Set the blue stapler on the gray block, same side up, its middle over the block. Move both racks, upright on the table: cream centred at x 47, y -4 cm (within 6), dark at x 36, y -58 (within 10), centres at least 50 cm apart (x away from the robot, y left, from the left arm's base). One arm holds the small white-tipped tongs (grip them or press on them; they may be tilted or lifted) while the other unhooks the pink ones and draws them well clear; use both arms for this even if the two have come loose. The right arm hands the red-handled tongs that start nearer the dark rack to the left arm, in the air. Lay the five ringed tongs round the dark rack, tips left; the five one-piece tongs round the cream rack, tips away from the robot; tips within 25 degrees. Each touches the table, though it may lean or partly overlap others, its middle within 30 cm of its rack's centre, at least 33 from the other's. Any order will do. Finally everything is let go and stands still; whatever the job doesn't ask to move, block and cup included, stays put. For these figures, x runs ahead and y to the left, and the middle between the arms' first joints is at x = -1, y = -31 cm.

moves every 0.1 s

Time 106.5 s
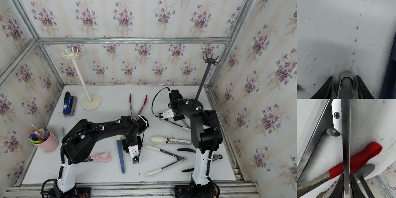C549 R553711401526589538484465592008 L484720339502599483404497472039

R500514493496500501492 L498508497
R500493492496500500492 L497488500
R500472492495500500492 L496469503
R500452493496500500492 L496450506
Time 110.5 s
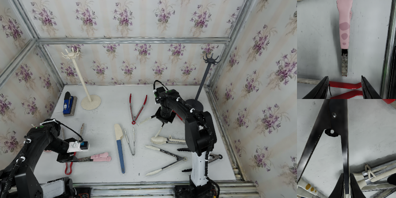C549 R528703374499600504585503448008 L414700327537593500511496401053

R489496491499532503492
R489496491499531502492
R489495491499531502492
R490495490499530502492
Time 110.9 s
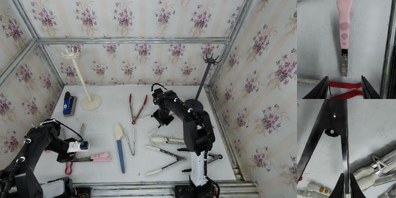C549 R524704372496600501567503426008 L414700327537593500511496401053

R491495491499527501492
R493495492499524500492
R493494493499522500492
R493494493499521500492
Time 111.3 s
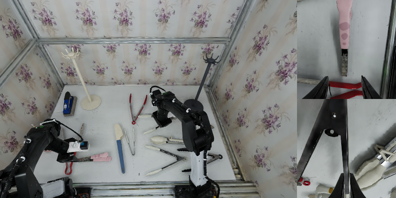C549 R521706370494600499548502413008 L414700327537593500511496401053

R493494493499521500492
R495494494500515499492
R497493495500510498492
R499492497501505498492
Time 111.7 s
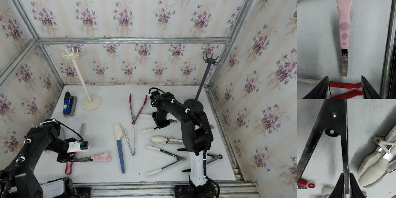C549 R520706368493600498536501407008 L414700327537593500511496401053

R500491498501503498492
R500490499502502498492
R500490499
R500490499
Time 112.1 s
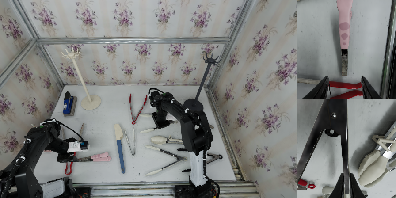C549 R519706368493600498534500406008 L414700327537593500511496401053

R501491500
R502491502
R502491504
R501491504
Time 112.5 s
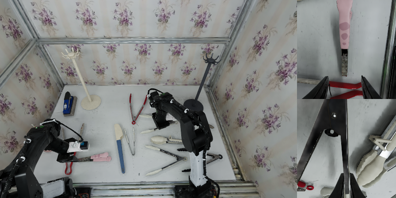C549 R520706367496600498534499406008 L414700327537593500511496401053

R500492504
R499494503
R499497501
R500500500
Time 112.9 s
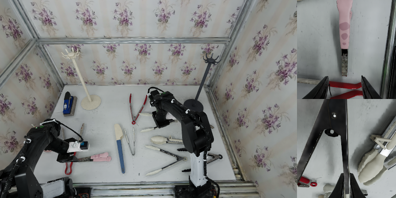C549 R519704368495600500534502406008 L414700327537593500511496401053

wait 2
L506513502501501500500
L512526504500503500500
R500516500 L515536504
R500531500 L515538506
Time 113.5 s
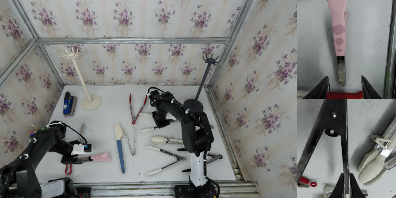C549 R520705367495600500534502406008 L418707326537593497507494400053

R500534500 L510529509503499501500
R498539502 L508524511504499501500
R497543505 L507522511504498500500
R497544504 L507522508503498500500
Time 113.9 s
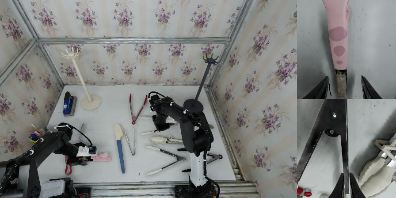C549 R520713367495600501534502406008 L421715327537593498507495400053

R498542503 L507521506
R498531503 L505514506
R498521503 L503508506
R499517501499500500526 L501505504501499500460
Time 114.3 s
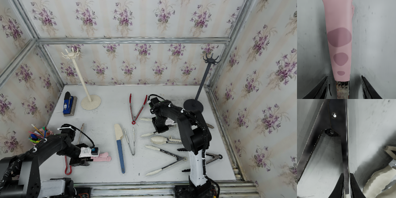C549 R519718368494600502534504406008 L422718328537593499507496400053

R500517499498500499526 L501504502500500500460
R501517497497500499520 L501504500500500500465
R502517496496500499500 L501503500500500500484
R502515495496500499500 L501503500500500500486
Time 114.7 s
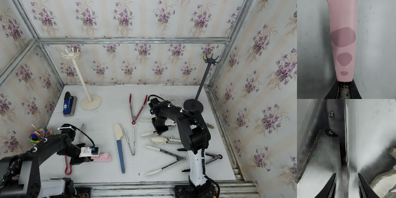C549 R519721368494600501534503406033 L422718329537593500508497400015

R501510496 L501503500500500500486
R499504498 L500503499500500500486
R499482499 L500483498
R500462499 L499463498
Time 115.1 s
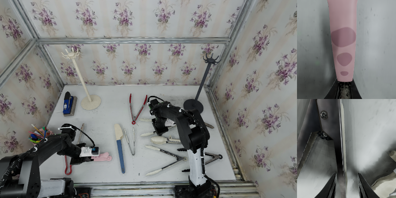C549 R520722368495600500534502406033 L422718329537593500508497400015

R503449499500497501506 L499444498
R505441499502495502506 L499432500
R513451495504488503500 L502438499497497500490
R520464493506482504500 L505448496494495500490
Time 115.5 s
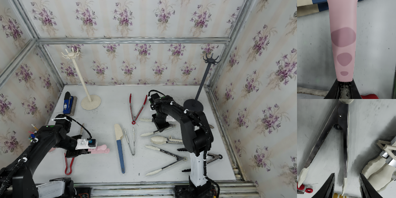C549 R521709368494600502539505408039 L422700333536593505508502400015

R527478493507478504500 L511465507492488502490
R529487493509474504500 L514478520493482503490
R516489499508479504500 L510488517494483502490
R513488504511478505500 L508492526497479503490
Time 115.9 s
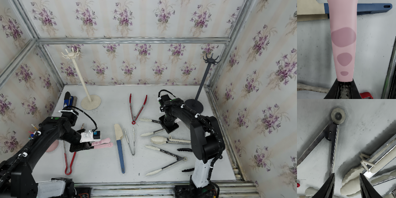C549 R530707364492600504556508417039 L427695336534594501520494402015

R512488506512477505500 L510491535500477503490
R512489504511481505500 L510490536502481503490
R515487505512480504500 L511490541503479503490
R515487506514477505500 L512491544503476503490
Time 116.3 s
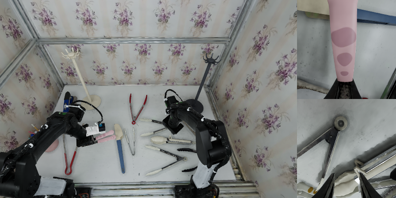C549 R536708363488599509569515429039 L430696345529596504537492408015

R512488505512480504500 L511490539504480502490
R513487506513479504500 L511490543504478502490
R513487507514477503500 L511490545505476502490
R512488506513480503500 L511490541505480501490
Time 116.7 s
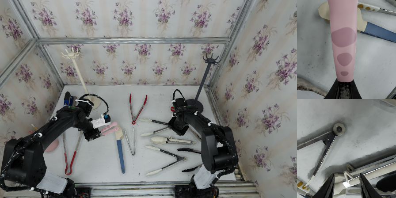C549 R543708362484598513580521443039 L434696355525597508555493416015

R514488506514479502500 L512490543505478501490
R514488506516477502500 L512490545505476501490
R511489506514480502500 L511489540506480501490
R513488506515479502500 L512491542506479500490
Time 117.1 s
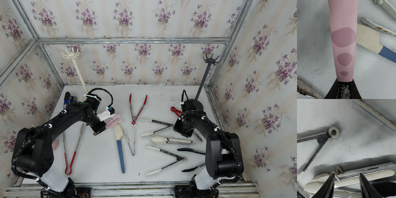C549 R549708361482597518587524456039 L438697364521597512568494427015

R513487508517477501500 L512490545506477500490
R511488507515480501500 L510490541506480500490
R512488507517479500500 L512490544507479500490
R513488508518477500500 L512491544507477500490
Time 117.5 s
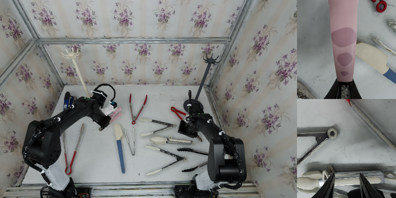C549 R555708361478595524593527476039 L443699374517597517582496443015

R512488507516480500500 L511490540507480500490
R513487508517479500500 L511491542507479500490
R513487509519477499500 L511491544507477500490
R511488507517480499500 L510490541508480499490
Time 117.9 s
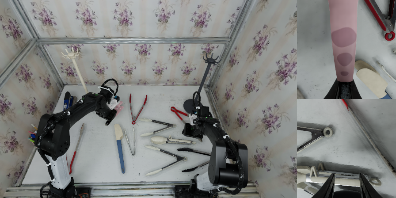C549 R561709361475593529596528493039 L448700385513596523591498459015

R512488507518479498500 L510492541507479499490
R513487508520477498500 L510492542507478499490
R512488507518480499500 L509490540508481499490
R512487507519479498500 L510492539508480499490
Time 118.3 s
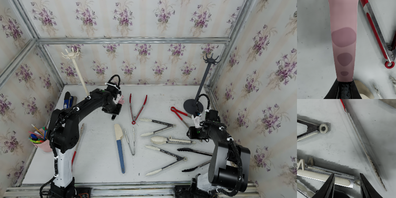C549 R567710361472590534596526511039 L452702395509595528597498476015

R510487508520479497500 L508492535507480499490
R510487507519480497500 L509491538507480499490
R512487507520480496500 L503490526506486500490
R512486508520480496500 L498489515504491501490
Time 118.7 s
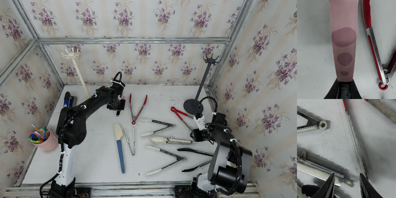C549 R573710361470587539594520528039 L456703403506594533600497491015

R512488507520481496500 L495488508503495501490
R506489507516484497500 L496487508504496501490
R503490506514486498500 L497488508504497501490
R502491506513487499500 L496489508504498501490
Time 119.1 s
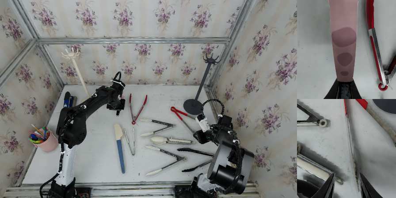C549 R576709361468584544591514539039 L455702403505594533600497494015

R504492505512489499500 L497490507504499501490
R505493504512489499500 L498493505
R504493504512489499500 L498495503
R504493504512489499500 L499495503
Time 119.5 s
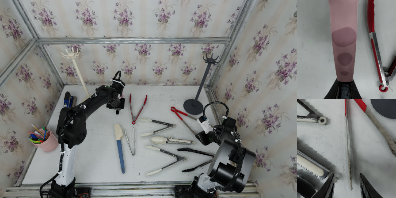C549 R580709361467581548588508548039 L455701404503594535600499495015

R501492505510491500500 L500496502
R498492505508493501500 L501496502
R496491506507495501500 L501497501
R497491506506497502500 L501497501
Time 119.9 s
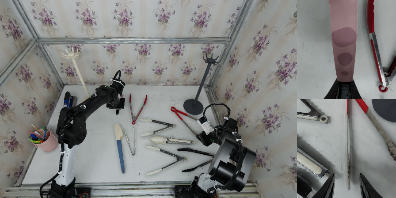C549 R580709361466581548585505552039 L455701404503594535600499495015

R497491505506498502500 L501497501
R497491505506498502500 L501497501
R498492505505498502500 L501497501
R499494503504499501500 L500498501
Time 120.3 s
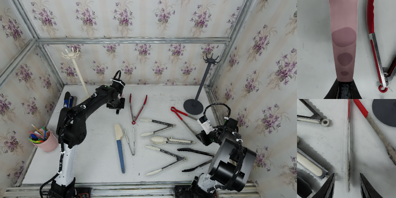C549 R579708362464579550585505553039 L455701404503593535600498495015

R500495502 L500498501
R500497501 L501498500
R500498500
hold
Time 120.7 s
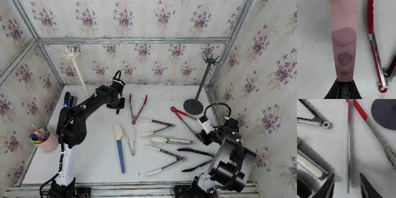C549 R579707363463577552584504554039 L455700405503593536600498495015

hold
hold
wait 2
R496511509 L500512500
R491522518499502500500 L500526500
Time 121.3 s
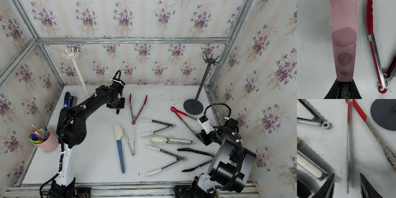C549 R579707363463577553584504554039 L455700405504593536600498495015

R488531524 L499539499
R487536527498503500500 L499547497
R493530526499504499500 L500544499
R497524525501504498500 L501542501
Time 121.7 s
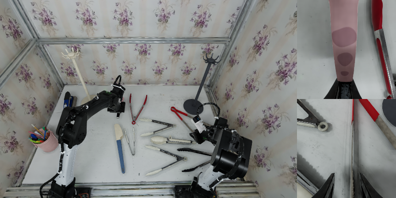C549 R573718370461577550583506555039 L455710404504593538600498495015

R499519521501504497500 L500539501
R499517517501504498500 L499540499
R500512511500503498500 L498536496496500502490
R502509507499503499500 L498532494495500502490
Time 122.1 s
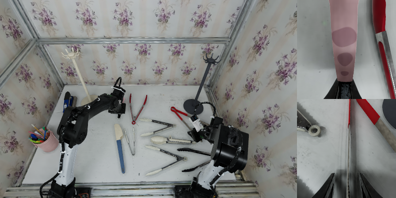C549 R572721374463576553584504554039 L455714406505591540600497495015

R502507504499503499461 L498527494495500502532
R501507503498502499461 L497526493495500502532
R501508502498502499482 L496526493494500502525
R501508501497501499500 L496527492494500502500
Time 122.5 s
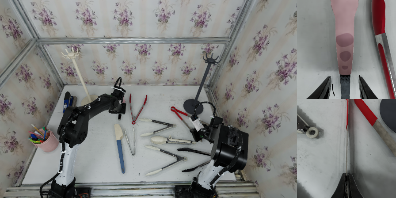C549 R572721375464576554585503553004 L456715407505591540600496495045

R501508500497501499500 L497525491494500502500
R501507499497501499500 L498517492495500502500
R501508498497501499497 L499507496
R504490492497501499497 L499484491
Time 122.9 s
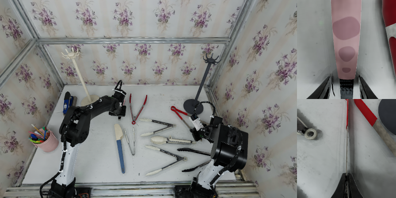C549 R572721376464576555585503553004 L455719405504593537600498495045

R507472486496501500497 L498465484
R509455482497501500497 L499451476499503500490
R511441482 L501437471500505499490
R509438485501498498497 L507436467502513498494
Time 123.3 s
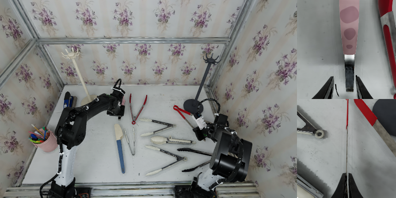C549 R574712371465578552586505550004 L454713400503594534600499494036

R504442483500496499497 L511446463501519498500
R488458483498490499497 L512459457500524498500
R475470483496485498497 L513466455499527498500
R476482487497487499497 L511473468500521498500
